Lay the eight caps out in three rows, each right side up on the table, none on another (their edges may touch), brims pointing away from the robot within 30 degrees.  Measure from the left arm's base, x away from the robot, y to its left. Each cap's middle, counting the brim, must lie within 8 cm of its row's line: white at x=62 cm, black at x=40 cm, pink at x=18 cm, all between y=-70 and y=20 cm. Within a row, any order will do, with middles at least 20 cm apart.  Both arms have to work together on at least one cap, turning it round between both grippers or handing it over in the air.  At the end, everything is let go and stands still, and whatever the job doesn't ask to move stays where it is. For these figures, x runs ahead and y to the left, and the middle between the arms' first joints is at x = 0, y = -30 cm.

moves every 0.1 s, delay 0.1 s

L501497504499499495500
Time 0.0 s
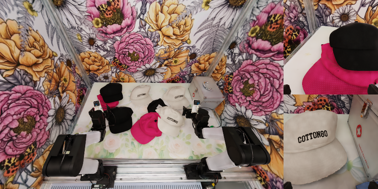C549 R593676373504534594600500496093 L426666366469527591595503532093

L501494509499499491500
L502484521498497479500
L504473531498495469500
L505471539496490457500
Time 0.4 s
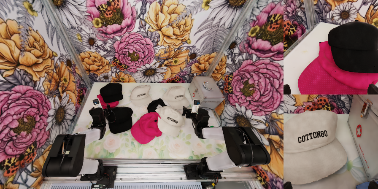C549 R593676373504534594600500496093 L426665370470532590594494534093

L506479540491487449500
L506498538486483444500
L506517536481480441500
L507530533477476441500
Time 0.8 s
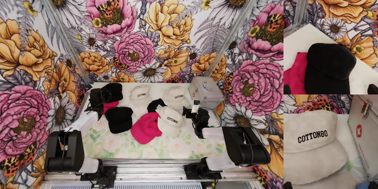C549 R593676373504534594600500496093 L428649390479546586572448545093

L508529532476473441500
L508524531477468443495
L508520529476464445495
L507521523476463450500
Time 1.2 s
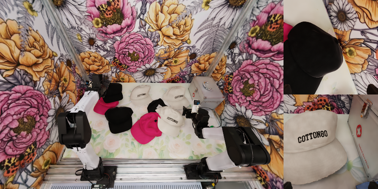C549 R593676373504534594600500496093 L431651407490568573522430568089

L507522517475464455500
L505524503476471465500
L504524494478477474500
L502524483481485483500
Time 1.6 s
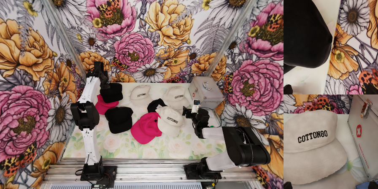C549 R593676373504534594600500496093 L432651418499579561476440577089

L501520481485491490500
L500517482489495495500
L498513488492497497500
L497510492495498498500
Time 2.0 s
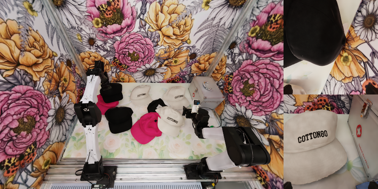C549 R593676373504534594600500496093 L433654415501584554467449580089

L497509493495498499500
L497508496497499499500
L499507497
L500505499
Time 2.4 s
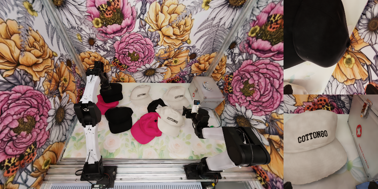C549 R593676373504534594600500496093 L432655414501586552466452581089

L500504499
L500502500
hold
hold
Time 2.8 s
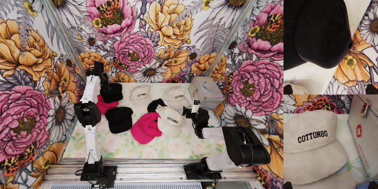C549 R593676373504534594600500496093 L433656413501586551465453581089

hold
L500497502
L500497502
L500497502
L500503503500499501500
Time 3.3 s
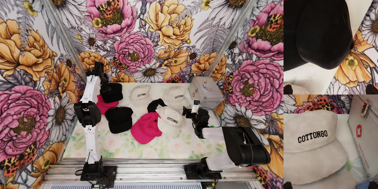C549 R593676373504534594600500496093 L433657413502586550465453581089

L500508504
L500522508498499501500
L501536512496499502500
L501546511494499502500
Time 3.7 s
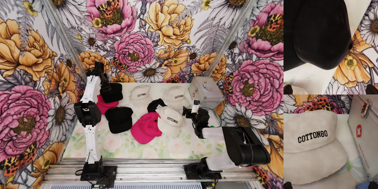C549 R593676373504534594600500496093 L432658414501586551465453581089

L501547510494499502500
L500534506495499502500
L500524503496499502500
L501521500496499502500
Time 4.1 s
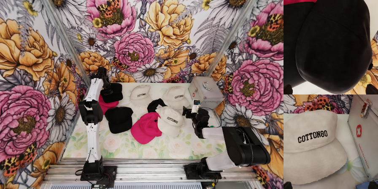C549 R593676373504534594600500496093 L432674416501590543465460584089

L501520499496499502500
L501519499497499502500
L501523498497500502500
L502522497496500502500
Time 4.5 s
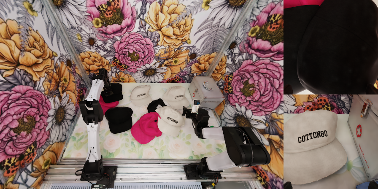C549 R593676373504534594600500496093 L432678417500591542464461585089

L503518496497500502500
L504513494496500501500
L504513493495500501500
L505509492495501501500
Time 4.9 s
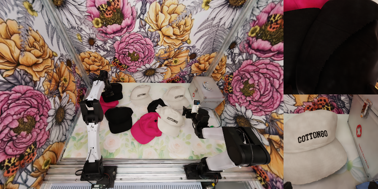C549 R593676373504534594600500496093 L431681418499590543464459584089

L504509491495501501500
L504509491495501501500
L505509491495501501500
L504509491495501500500
L504509493496501500500
L504508493496501500500
L504508493496501500500
L504508493496501500500
L504507494496501499500
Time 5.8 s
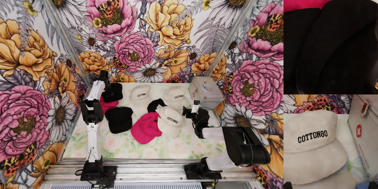C549 R593676373504534594600500496093 L431681418498590543464459584089

L503506494497501499500
L503506494497501499500
L503506494497500499500
L502505495497500499500
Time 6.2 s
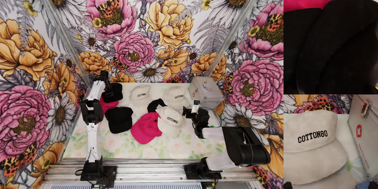C549 R593676373504534594600500496093 L431681417498590543464459584089

L502505496497500499500
L502505496497500499500
L501505496
L501505497
L500504498
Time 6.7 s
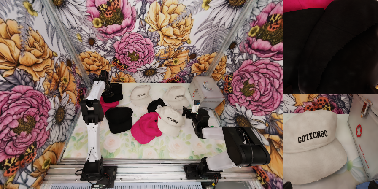C549 R593676373504534594600500496093 L432681417498591542465460585089

L500503500
L500503500
L499503501
L500503501
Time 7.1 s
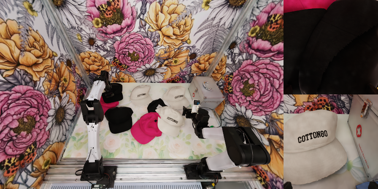C549 R593676373504534594600500496093 L432682416498591541465461585089

L500503501
L500503501
L500503501
L500503501
L499502501
L500503501
L500507498
L501510496
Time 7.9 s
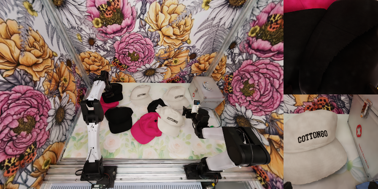C549 R593676373504534594600500496093 L432682416498591540464462585089

L502512494
L503514493
L503517491498500500480
L504519489497500500480
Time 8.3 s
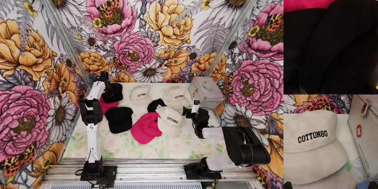C549 R593676373504534594600500496093 L432682416498590544464459584080

L504519488496501500470
L504518488496501501481
L503516490496501501471
L502513493497501501481
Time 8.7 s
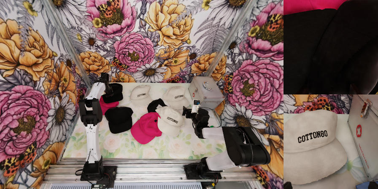C549 R593676373504534594600500496093 L433684413499591542464460584042

L501511495498500501460
L500509498499500501468
L500508499500500502472
L500508499500500502473
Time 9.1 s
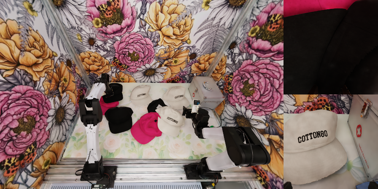C549 R593676373504534594600500496093 L433685413499591541464462585028

L500508499500500502473
L500508499
L500508499
L500508499
L500508499
L500508499
L500508499
L500508499
L500508499
L500508499
L500508499
L500506499
L500503499
L500493496
L500484493
L499468484499502502490
L497451476499503502490
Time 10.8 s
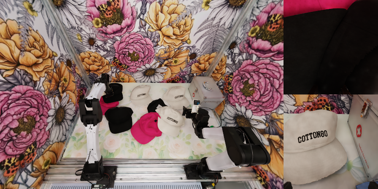C549 R593676373504534594600500496093 L434685412500591541464462585027

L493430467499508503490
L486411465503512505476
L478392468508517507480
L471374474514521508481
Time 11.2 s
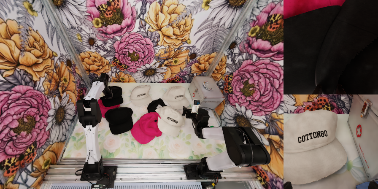C549 R593676373504534594600500496093 L435679397505597523474479594010

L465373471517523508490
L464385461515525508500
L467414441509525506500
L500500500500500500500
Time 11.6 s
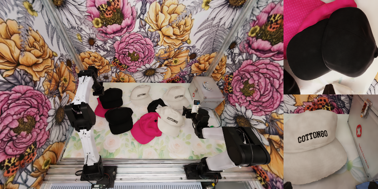C549 R593676373504534594600500496093 L426655385509597523494478597000

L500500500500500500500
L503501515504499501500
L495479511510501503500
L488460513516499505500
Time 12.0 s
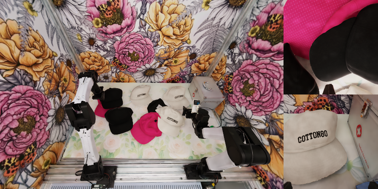C549 R593676373504534594600500496093 L429665381514599508494493600000

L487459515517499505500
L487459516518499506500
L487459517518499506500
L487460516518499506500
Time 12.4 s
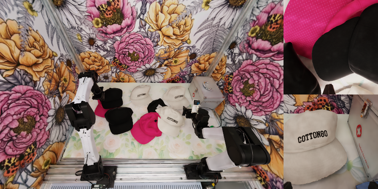C549 R593676373504534594600500496093 L429664381514599509494492600000

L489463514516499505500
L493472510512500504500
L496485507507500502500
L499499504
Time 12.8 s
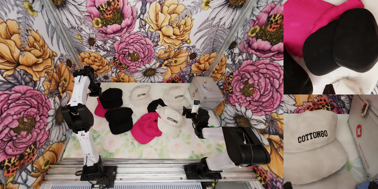C549 R593676373504534594600500496093 L426654384509597523494477597000

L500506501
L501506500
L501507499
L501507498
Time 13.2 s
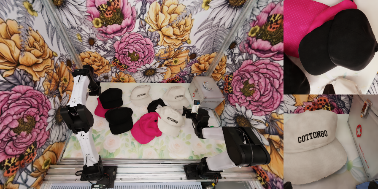C549 R593676373504534594600500496093 L426653385509597524494476597000

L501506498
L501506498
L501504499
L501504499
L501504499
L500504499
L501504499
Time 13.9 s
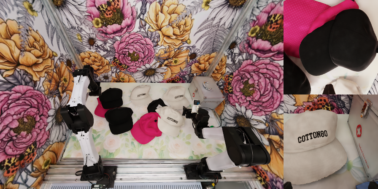C549 R593676373504534594600500496093 L426654384509597523494477597000

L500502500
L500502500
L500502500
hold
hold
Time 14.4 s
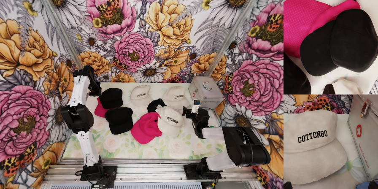C549 R593676372504534594600500496093 L426655384509597523494478597000

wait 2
L502498504501498501540
L503496506502497502540
L506492514504493505540
L507486520507488507516
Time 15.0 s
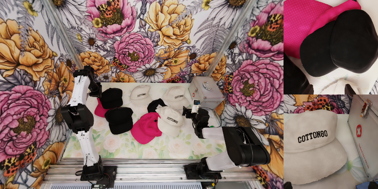C549 R593676372504534594600500496093 L425655385508597523492478597046

L514481529511483509525
L518478533514480510518
L515478534515478509521
L510480532516478507512
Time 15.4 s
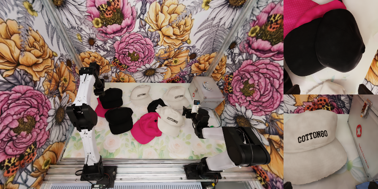C549 R593676372504534594600500496093 L432651394497594533481467592077

L503484525513481505511
L500487518511484504505
L499489513508489503500
L501491508506493503500
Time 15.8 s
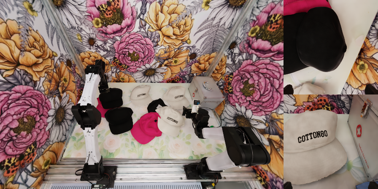C549 R593676372504534594600500496093 L432648399488591540469459585087

L502492507505496502500
L502493506504498502500
L503493505503499502500
L503493505503499502500
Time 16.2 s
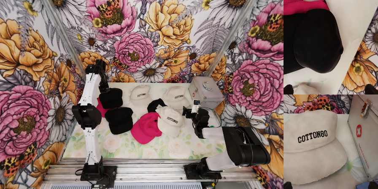C549 R593676372504534594600500496093 L432648400486590541467457584087

L503494504
L502497501
hold
hold
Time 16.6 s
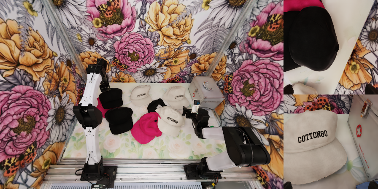C549 R593676372504534594600500496093 L433646401484589543467454582087

hold
hold
hold
hold
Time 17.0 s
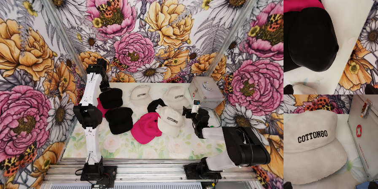C549 R593676372504534594600500496093 L433646401484589543467454583087

hold
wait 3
L500506500499500499500
L501512500498501499500
L502527501494501498500
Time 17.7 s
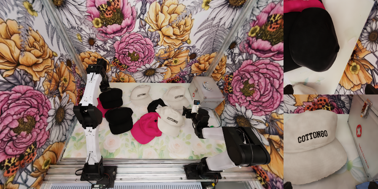C549 R593676372504534594600500496093 L433647401484589542467455583087

L503539503492501497500
L504547505490501496500
L505555504488501496500
L505554503489501496500
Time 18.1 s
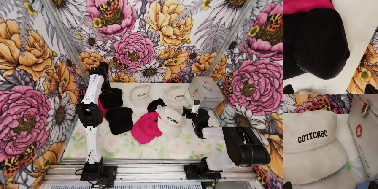C549 R593676372504534594600500496093 L433660401486594532467465587087

L505547501491501496500
L504535499495500496500
L503529498498500497500
L502527498
